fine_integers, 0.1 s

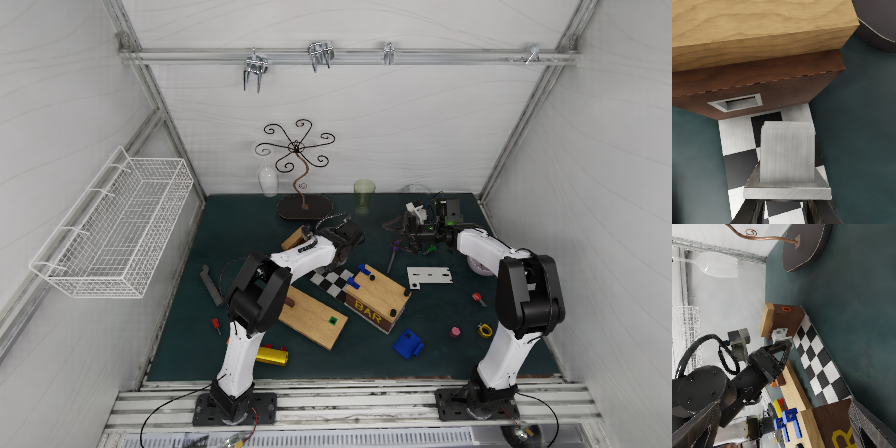R 426 -123 170, 25 89 -38, 6 -41 -91, 94. L 412 102 71, 51 32 -80, 63 -77 9, 26. Camera -135 66 887, 64 -2 -76, -2 -100 1
42617,-12317,16951,-19741,1070,-2913,9370,41196,10173,7068,-26858,-10002,-9379,2596

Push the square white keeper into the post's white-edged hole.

42618,-12317,16952,-19740,1070,-2914,9460,40249,12094,4956,-25582,-12230,-6718,0
